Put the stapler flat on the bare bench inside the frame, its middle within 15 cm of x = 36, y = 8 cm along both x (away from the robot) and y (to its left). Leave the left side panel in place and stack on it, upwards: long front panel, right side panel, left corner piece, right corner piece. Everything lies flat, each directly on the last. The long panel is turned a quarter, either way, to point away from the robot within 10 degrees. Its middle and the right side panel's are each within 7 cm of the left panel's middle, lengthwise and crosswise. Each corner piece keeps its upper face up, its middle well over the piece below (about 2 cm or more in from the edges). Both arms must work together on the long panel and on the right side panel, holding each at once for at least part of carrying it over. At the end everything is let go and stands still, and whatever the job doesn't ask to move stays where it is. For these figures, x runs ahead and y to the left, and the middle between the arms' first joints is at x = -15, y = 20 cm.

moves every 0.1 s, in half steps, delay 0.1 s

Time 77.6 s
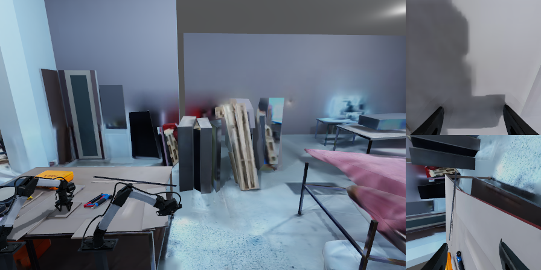C513 R435720574497542591514590459058 L205749599500600495600500499070

R538562484536506520500 L514516445492500501500
R517556490528502525500 L511516451492498503500
R495576491525502535495 L511516449492498503500
R490586495527500533495 L512516447494498501500
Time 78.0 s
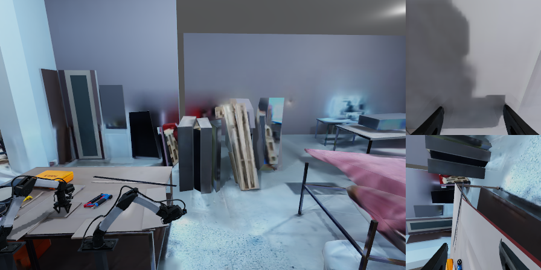C513 R444724571503530595516594470057 L207749594500600495600500499070

R483598494526502537500 L513516437492500501500
R473610491523502545500 L513518433492500503500
R467610492519500546500 L513518435492498503500
R464608494517498546500 L511518435492498503500
